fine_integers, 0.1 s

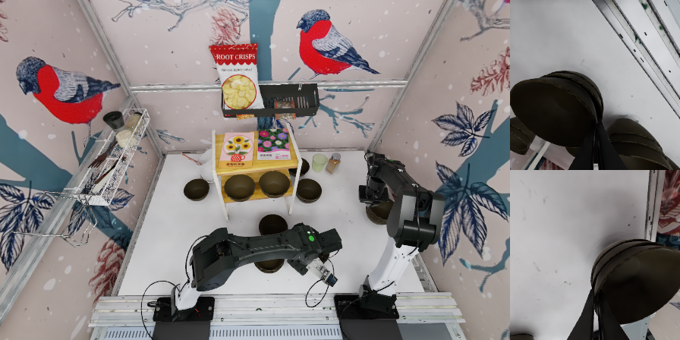R 359 -416 83, -1 -18 -98, -26 -95 18, 4. L 134 -107 92, 15 -14 -98, -70 69 -20, 3. Camera -119 51 897, 64 1 -77, -1 -100 -2
35937,-41640,8338,29330,-3880,146,374,13362,-10706,9206,-11785,28094,-2794,329

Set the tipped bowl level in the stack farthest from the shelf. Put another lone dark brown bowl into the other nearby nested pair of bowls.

36051,-41697,8263,29506,-3965,749,0,13205,-10263,8023,-11831,28187,-2578,0
